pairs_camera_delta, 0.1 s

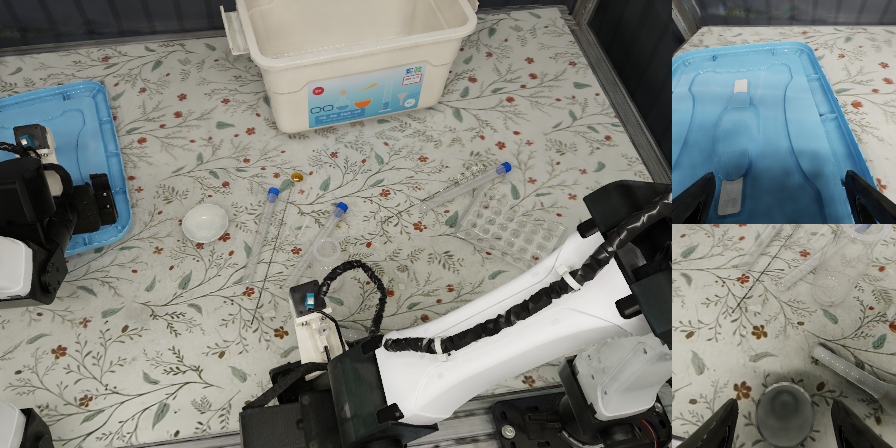R -19 161 679, -22 -12 97, 94 -29 18, 63. L -383 -52 826, -24 -45 86, 97 -16 18, 91. Camera 711, 0 -55 -84

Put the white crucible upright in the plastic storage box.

R: position x=-3 y=+12 z=+14 rotation rx=-0.1 ry=-1.0 rz=-0.4 grip=-1
